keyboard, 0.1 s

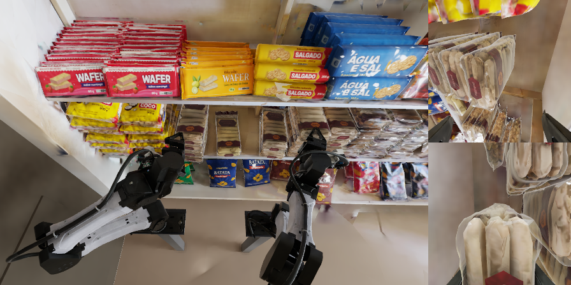R 379 616 445, 35 0 94, 0 100 0, 51. L -106 607 382, 14 33 93, 6 -94 33, 91. Camera 852, 2 84 55, 100 -2 0

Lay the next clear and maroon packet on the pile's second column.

R> d9 f1 q1 x7 L> x1
